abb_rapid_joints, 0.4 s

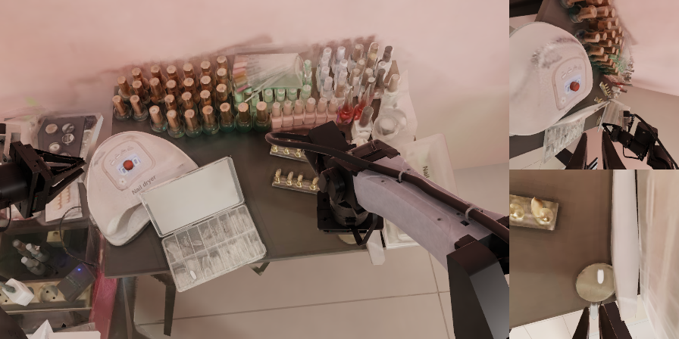R joints 20 105 67 -52 12 28, 312 -151 46, 8 -18 -98, -14 -98 17, 7. L joints 28 108 81 -52 58 -15, 400 282 167, 49 -69 -53, 32 -42 85, 12. Camera 42 36 823, 45 -4 -89, -9 -100 0
T_ROB_R: MoveAbsJ [20.0,104.8,67.2,-52.2,11.7,27.7], vmax, fine, tool0;
T_ROB_R: g_MoveTo 7.3;
T_ROB_L: MoveAbsJ [27.7,107.6,81.0,-52.3,57.7,-14.7], vmax, fine, tool0;
T_ROB_L: g_MoveTo 12.2;

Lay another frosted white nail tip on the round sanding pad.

T_ROB_R: MoveAbsJ [19.2,106.9,65.6,-51.6,12.6,26.8], vmax, fine, tool0;
T_ROB_R: g_MoveTo 2.8;
